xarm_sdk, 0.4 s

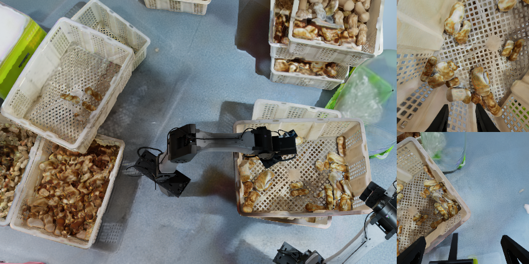R 279 -362 679, 46 -2 -89, -3 -100 1, 94. L 245 14 520, 22 -9 -97, -43 -90 -1, 35. Camera -241 -17 2209, 24 16 -96, 56 -83 0
right.set_servo_cartesian([278.6, -361.9, 679.4, 179.5, -27.4, -1.6])
right.set_gripper_position(848)
left.set_servo_cartesian([245.1, 13.8, 519.9, -179.3, -13.5, -25.9])
left.set_gripper_position(311)

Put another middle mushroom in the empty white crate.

right.set_servo_cartesian([278.6, -361.8, 679.4, 179.5, -27.4, -1.5])
right.set_gripper_position(850)
left.set_servo_cartesian([241.4, -59.0, 509.0, -179.8, -13.7, -37.4])
left.set_gripper_position(303)
